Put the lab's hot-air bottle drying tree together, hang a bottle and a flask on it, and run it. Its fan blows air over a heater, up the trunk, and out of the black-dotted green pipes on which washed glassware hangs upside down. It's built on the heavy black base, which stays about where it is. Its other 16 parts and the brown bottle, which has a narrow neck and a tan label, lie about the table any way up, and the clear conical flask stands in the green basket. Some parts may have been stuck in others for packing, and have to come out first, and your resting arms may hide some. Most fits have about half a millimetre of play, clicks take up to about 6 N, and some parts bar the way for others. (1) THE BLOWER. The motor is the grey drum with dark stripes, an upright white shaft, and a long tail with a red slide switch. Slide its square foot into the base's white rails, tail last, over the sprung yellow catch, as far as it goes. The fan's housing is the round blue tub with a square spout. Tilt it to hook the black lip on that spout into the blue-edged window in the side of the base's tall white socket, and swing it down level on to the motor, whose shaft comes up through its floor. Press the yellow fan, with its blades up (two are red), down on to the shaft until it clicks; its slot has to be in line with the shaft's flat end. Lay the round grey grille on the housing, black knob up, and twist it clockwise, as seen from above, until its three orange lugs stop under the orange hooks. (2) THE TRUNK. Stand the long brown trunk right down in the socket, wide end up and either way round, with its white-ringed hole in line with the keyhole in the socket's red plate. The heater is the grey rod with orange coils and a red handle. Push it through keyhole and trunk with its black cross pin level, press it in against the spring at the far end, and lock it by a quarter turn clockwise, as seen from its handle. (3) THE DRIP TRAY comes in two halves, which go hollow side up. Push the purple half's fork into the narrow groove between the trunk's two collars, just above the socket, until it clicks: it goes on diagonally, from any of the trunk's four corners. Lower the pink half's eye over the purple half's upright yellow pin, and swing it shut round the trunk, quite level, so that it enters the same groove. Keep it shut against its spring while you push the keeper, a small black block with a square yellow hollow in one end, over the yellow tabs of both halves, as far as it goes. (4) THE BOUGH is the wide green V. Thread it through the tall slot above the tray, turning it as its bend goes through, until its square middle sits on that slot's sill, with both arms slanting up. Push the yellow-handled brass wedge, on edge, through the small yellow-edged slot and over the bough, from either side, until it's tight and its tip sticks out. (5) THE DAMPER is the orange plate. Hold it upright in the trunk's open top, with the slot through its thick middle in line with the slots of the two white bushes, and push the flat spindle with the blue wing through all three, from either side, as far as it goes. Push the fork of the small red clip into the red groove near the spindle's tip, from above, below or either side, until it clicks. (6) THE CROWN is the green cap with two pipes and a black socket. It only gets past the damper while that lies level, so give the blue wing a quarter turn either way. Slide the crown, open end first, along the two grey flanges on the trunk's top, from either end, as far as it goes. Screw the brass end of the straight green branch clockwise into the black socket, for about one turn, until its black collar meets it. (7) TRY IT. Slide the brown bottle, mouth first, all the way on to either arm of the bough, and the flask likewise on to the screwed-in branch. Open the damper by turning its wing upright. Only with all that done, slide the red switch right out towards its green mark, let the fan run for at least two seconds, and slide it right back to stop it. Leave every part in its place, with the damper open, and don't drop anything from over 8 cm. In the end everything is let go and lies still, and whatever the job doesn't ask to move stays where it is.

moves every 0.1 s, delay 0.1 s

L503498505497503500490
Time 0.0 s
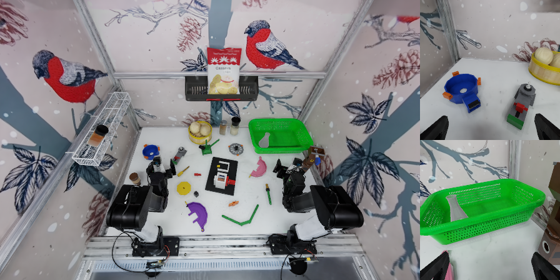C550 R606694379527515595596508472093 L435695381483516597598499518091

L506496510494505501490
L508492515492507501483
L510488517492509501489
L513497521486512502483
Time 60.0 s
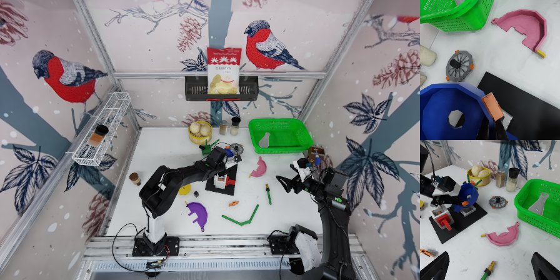C550 R584668351447538575582499558093 L528703381556565550532539414005

L501496501
L500496501
L500497501
L500497500
L501497500
L501497500
L501497500
L500498500
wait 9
L499500497
L498502495501499500496
L497503494
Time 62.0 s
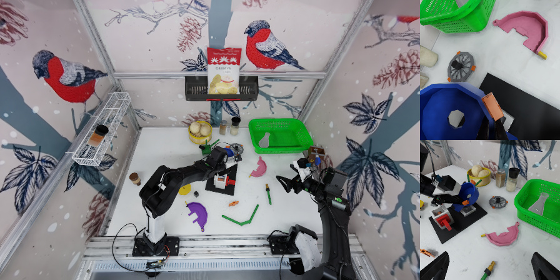C550 R584668351447538575582499558093 L528702382557565551532540414005

L495504492
L494502491
L494502491
L495501493
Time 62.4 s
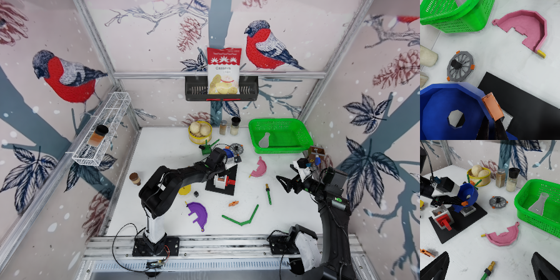C550 R584668351447538575582499558093 L527703380557565551532540414005

L496499496
L497498497
L497498497
L497499498
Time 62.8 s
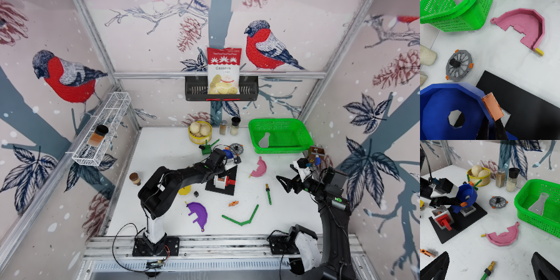C550 R584668351447538575582499558093 L527703380556565552532541414005

L498500499
L498501499
hold
hold
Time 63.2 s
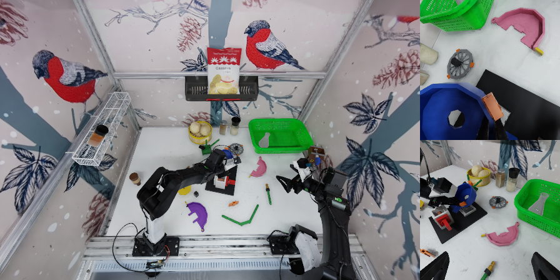C550 R584668351447538575582499558093 L526703379556565552533541415005

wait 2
L502500502
L503499504
L503499501
L502499499
L502499499
L502499499
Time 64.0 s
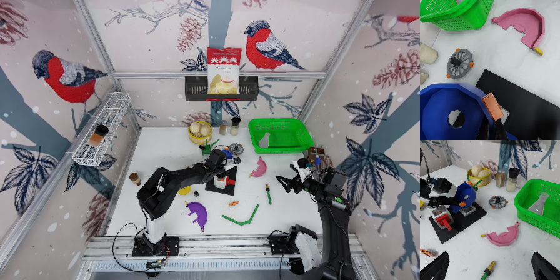C550 R584668351447538575582499558093 L526703379556565552533541415005

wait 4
L500499499
L499499498
L499499496
L498501495
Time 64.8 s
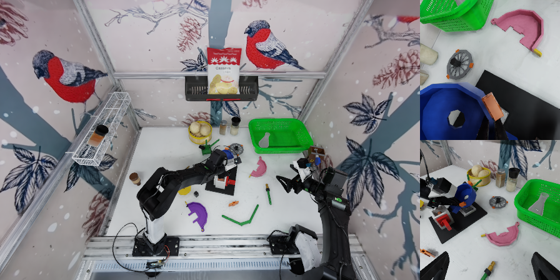C550 R584668351447538575582499558093 L527702379556564553533541415005

L497503495
L498505496
L499505496
L499505496
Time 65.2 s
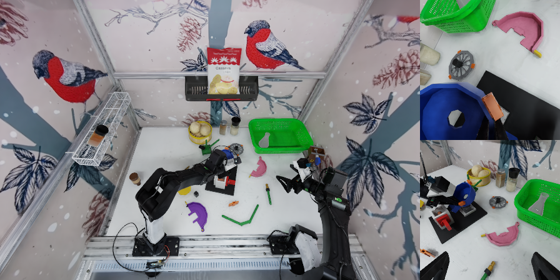C550 R584668351447538575582499558093 L527701379556563553533542415005

L499505496
L498505496
L499505496
L499505497
L499505497
L499505497
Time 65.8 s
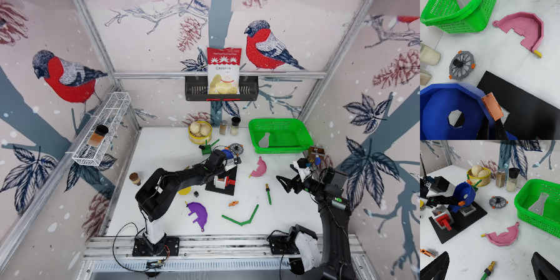C550 R584668351447538575582499558093 L527701379556563554533542416005

L499505497
L499505497
L499505497
L500504500
L501503503
L501503503
L501503506
L502504509
L501504506
L501504502
L501504501
L500505502
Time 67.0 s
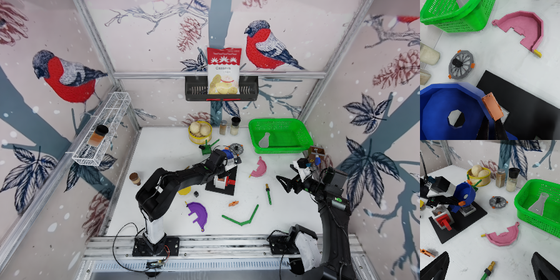C550 R584668351447538575582499558093 L527701379556564553533541415005

L500505502
L500504502
L500505502
L500504502
L500504502
L500504502
L501504501
L502504501
L502502502
L502497504
L502493505
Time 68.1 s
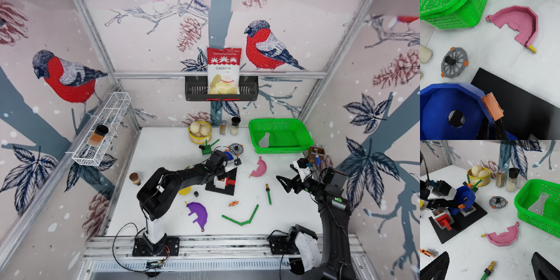C550 R584668351447538575582499558093 L527704377556567550531539413005

L502492506
L502492506
L502495508
L503497510502499499496
L503497510
L502495510
L501492510
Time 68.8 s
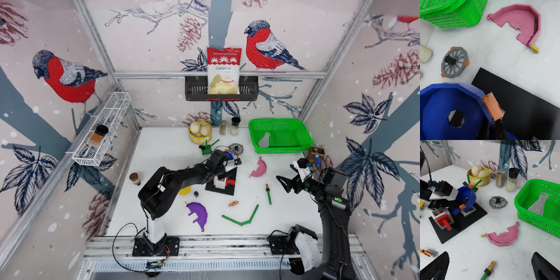C550 R584668351447538575582499558093 L527705378555567550531539413005

L501492507
L500492504
L500492503502499498496
L500492503502499498496
